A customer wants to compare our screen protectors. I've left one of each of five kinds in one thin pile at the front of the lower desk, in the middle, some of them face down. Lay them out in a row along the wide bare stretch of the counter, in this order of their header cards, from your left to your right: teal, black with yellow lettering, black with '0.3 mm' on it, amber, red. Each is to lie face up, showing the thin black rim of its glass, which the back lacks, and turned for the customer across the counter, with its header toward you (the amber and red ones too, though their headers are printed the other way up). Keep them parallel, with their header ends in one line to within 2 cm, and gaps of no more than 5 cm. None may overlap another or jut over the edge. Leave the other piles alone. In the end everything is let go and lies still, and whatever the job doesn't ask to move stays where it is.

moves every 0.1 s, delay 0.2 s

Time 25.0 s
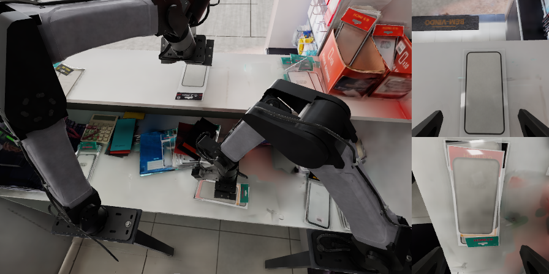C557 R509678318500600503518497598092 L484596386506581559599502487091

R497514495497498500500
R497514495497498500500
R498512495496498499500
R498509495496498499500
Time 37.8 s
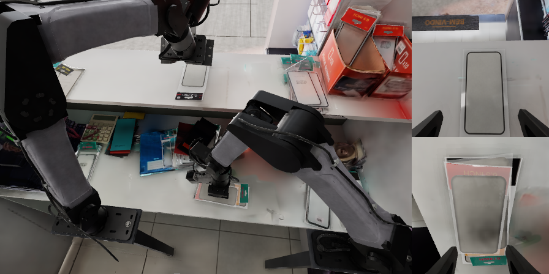C557 R503685317499600501520499598059 L484596386506581559599502487091

R498515499500501501533
R498520499501501501517
R498524498
R497524499
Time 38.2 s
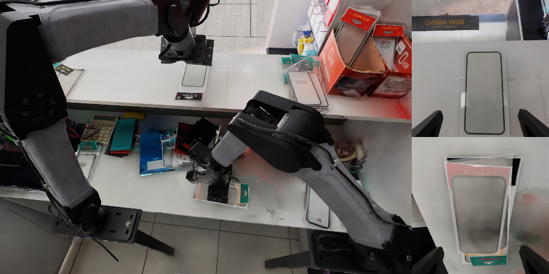C557 R503685317500600501520499598091 L484596386506581559599502487091

R495520500
R493517503502502502500
R492517504502502502500
R492518505502502502500
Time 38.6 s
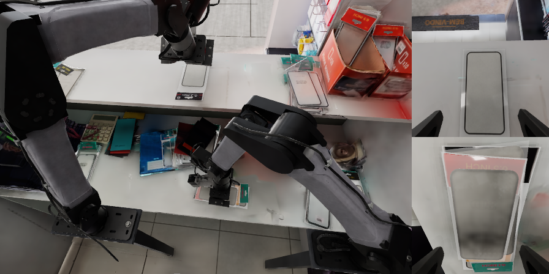C557 R505690316501600500520500598091 L484596386506581559599502487091

R492519505502502502500
R492516505502502503500
R492512505502502503500
R492510504502502503500
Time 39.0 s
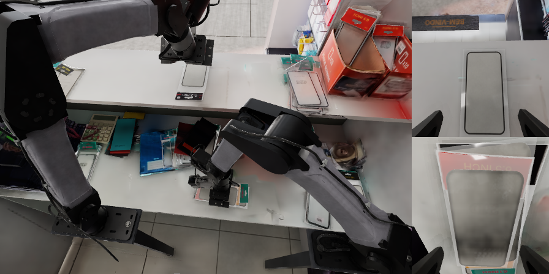C557 R505692316501600499520500598091 L484596386506581559599502487091

R493509504502502502500
R493509504502502502500
R493509504502502502500
R494508503
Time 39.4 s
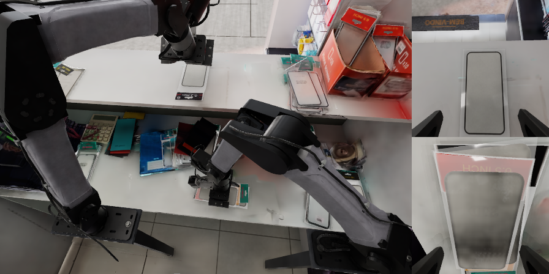C557 R504693316501600500520500598091 L484596386506581559599502487091

R496505502
R497502502
R499500502
hold
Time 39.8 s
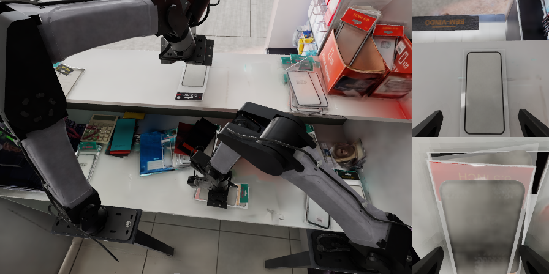C557 R503695316499600501522499598091 L484596386506581559599502487091

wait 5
R501501500
R501502500
R501502500
hold
hold
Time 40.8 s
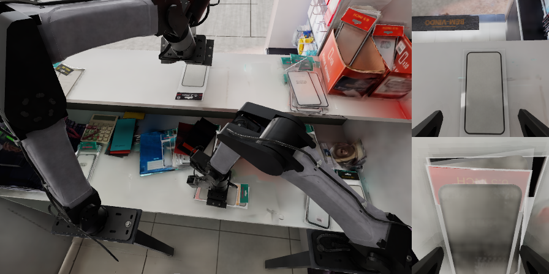C557 R503695317499600502522499598091 L484596386506581559599502487091

hold
R500500500499499500495
R500500500499499500495
R500500499499499500490
R501500498499499500490
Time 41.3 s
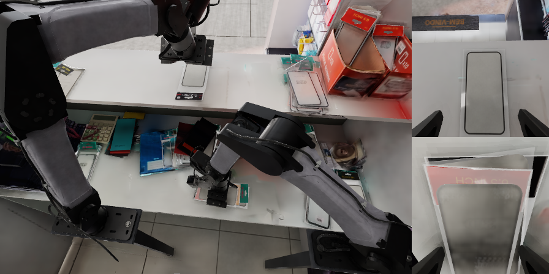C557 R503695317499600502522499598088 L484596386506581559599502487091

R502500498499499500490
R502500498499499500490
R501500498499499500490
R501500498499499500490
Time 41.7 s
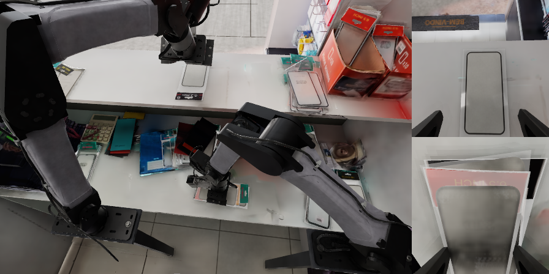C557 R502695317499600502522498598071 L484596386506581559599502487091

R502500498499500500490
R502500498499500500495
R501500498499500500495
R501494498499500500495
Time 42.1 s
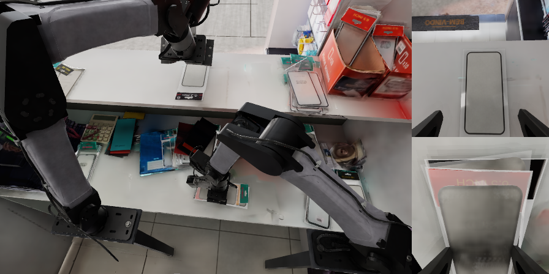C557 R502695317499600502521498598070 L484596386506581559599502487091

R501488498499500500505
R501474498
R501461498
R499462500
R492468504
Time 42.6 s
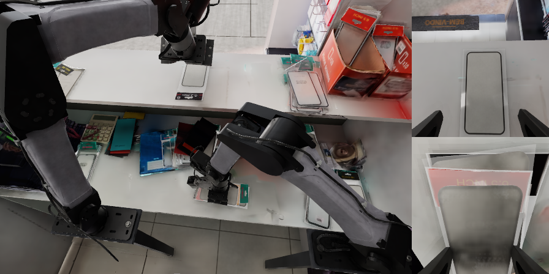C557 R505694315501600500521500598070 L484596386506581559599502487091

R493479504
R498486501
R498487501
R497487501
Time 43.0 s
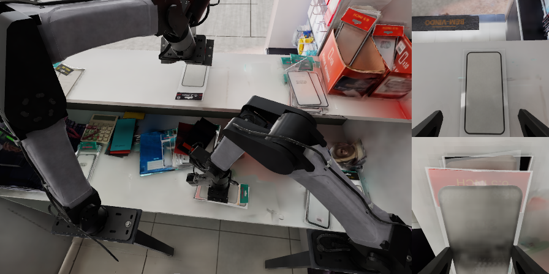C557 R503689316500600501521499598070 L484596386506581559599502487091

R496488502
R495490503
R496495502
hold
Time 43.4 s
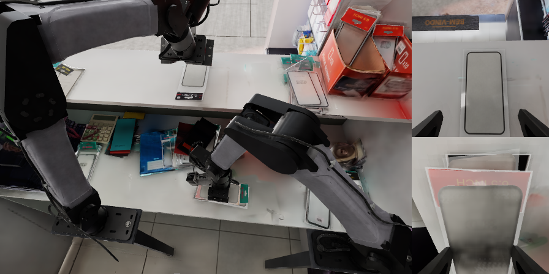C557 R503686317499600501521499598070 L484596386506581559599502487091

hold
hold
hold
hold
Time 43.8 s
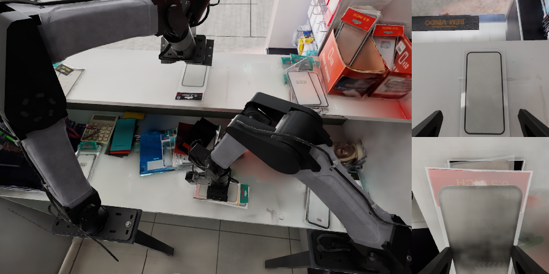C557 R503685317499600501521499598070 L484596386506581559599502487091

R499486499505496502500
R498471499510493505500
R496466501512492506500
R487459509517490510500
R484458512520489511500
R490463511519490509500
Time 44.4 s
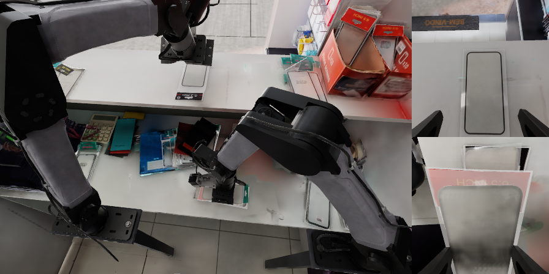C557 R505678313497600503517498599070 L484596386506581559599502487091

R490460511519489509500 L502498495498501493500
R490458513521489510500 L504496490497502487500
R491460512520490509500 L507495486496502484500
R490457512520489510500 L510489486497502479500
